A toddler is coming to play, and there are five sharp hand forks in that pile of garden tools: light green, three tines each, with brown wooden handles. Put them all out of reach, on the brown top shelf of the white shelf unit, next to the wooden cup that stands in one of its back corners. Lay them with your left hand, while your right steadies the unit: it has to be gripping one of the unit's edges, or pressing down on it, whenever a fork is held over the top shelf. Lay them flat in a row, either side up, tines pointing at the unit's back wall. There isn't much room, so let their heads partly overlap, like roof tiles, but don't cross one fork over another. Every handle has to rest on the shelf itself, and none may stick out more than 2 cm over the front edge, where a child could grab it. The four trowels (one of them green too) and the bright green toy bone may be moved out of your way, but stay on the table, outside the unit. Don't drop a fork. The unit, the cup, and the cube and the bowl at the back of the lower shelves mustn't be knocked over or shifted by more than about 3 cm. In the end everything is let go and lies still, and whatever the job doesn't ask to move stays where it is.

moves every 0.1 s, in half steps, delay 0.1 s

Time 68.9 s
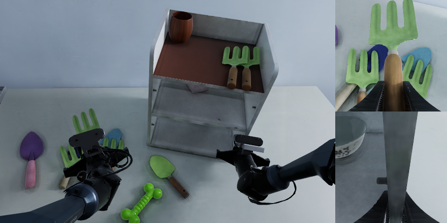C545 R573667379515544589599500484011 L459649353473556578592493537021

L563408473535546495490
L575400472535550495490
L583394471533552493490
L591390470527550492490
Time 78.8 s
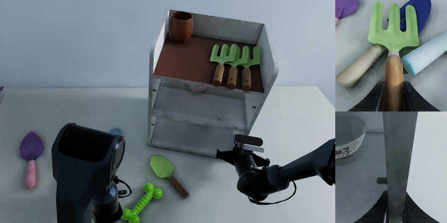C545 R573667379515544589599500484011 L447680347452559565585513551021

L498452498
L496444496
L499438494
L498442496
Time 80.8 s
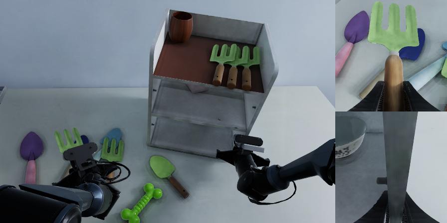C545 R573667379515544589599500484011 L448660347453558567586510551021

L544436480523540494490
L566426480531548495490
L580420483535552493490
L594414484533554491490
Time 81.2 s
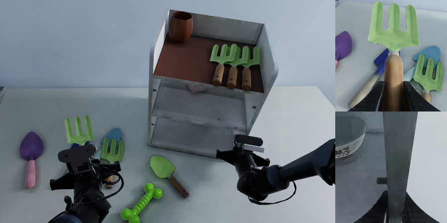C545 R573667379515544589599500484011 L455647345472547583594498533021

L606410485531558487490
L618404484528558482490
L624396486524558480490
L628388487514558479490
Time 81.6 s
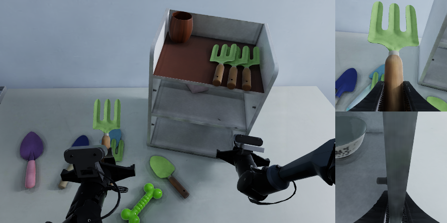C545 R573667379515544589599500484011 L472631342504531595599486500021

L626388485506556476490
L628390487496554480490
L629392491487550483490
L628400509477542488490
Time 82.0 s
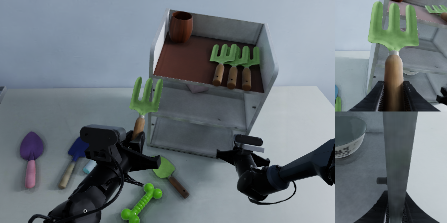C545 R573667379515544589599500484011 L493610341538522590591473469021

L624410525468534495490
L614428556465522505490
L604442579467512511490
L583466603470500518490
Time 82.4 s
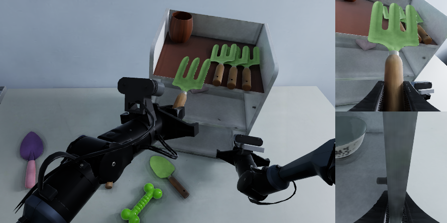C545 R573667379515544589599500484011 L513593346555534577583465456021

L566486616474492524490
L552498617480488524490
L545500612486486525490
L535504603490486523490
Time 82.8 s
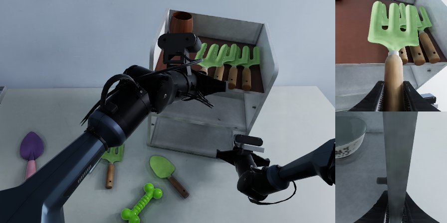C545 R573667379515544589599500484011 L525589366547551572588469464021

L528506597494484522490
L521514586497488516490
L517522578497492510490
L513532561499496506490
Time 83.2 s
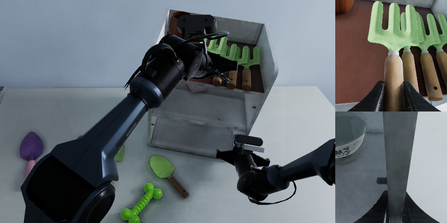C545 R573667379515544589599500484011 L530590381537558573593477471021

L508540551
L503540538
L501534532
L502530522
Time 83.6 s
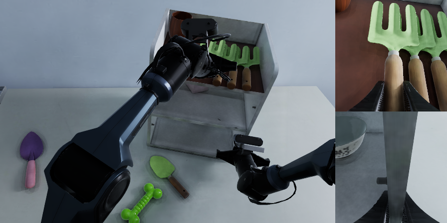C545 R573667379515544589599500484011 L531595388535560572594479472021

L503528516
L501520512
L501512512
L499508510502498500514
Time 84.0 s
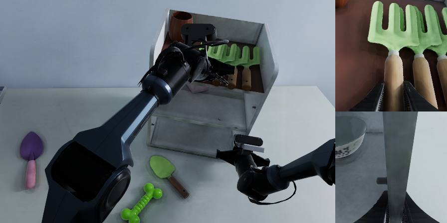C545 R573667379515544589599500484011 L532599389535559572594479472021

L499506510502498500508
L499506510502498500505
L499508508
L499508508
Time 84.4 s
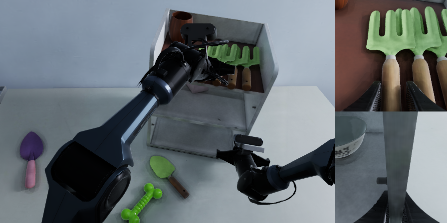C545 R573667379515544589599500484011 L532598389535558573594479472029

L499510506
L500510502
L498506500
hold
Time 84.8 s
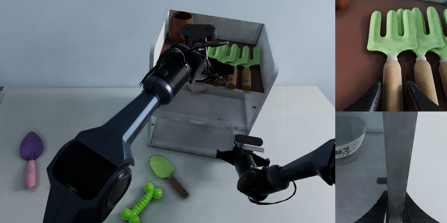C545 R573667379515544589599500484011 L532599390534559573594480472029

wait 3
L499488492
L498480482
L493466461500502498500
L489454443
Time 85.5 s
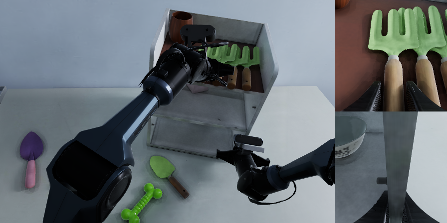C545 R573667379515544589599500484011 L531599390534559573594480473029

L488454411505510492505
L489464389509518487505
L475488373513520483513
L465502369518520481511
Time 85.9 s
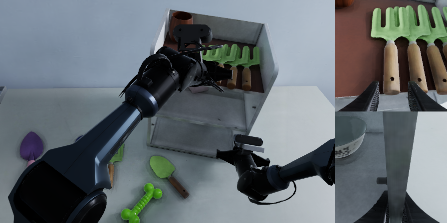C545 R573667379515544589599500484011 L527594376539555574592477469036

L441536389519512486508
L421564413519504492500
L405588442518494500500
L397598461520488506500
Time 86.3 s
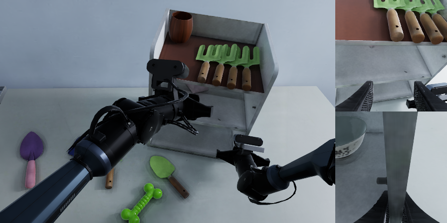C545 R573667379515544589599500484011 L516602358546546576589475461046

L396602471519482510500
L396602477519476514500
L395604479515472517500
L397606479510472519500
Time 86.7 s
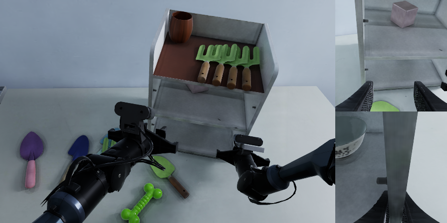C545 R573667379515544589599500484011 L498622352534543583594484469046

L403612482502470524500
L407616482496470526500
L411622484486466525500
L415630485478464524500
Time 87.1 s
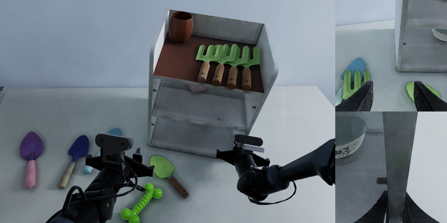C545 R573667379515544589599500484011 L482641348515546588599497485046

L431616488474470522500
L443602489474474520500
L460576493479480514500
L472556494485484511500
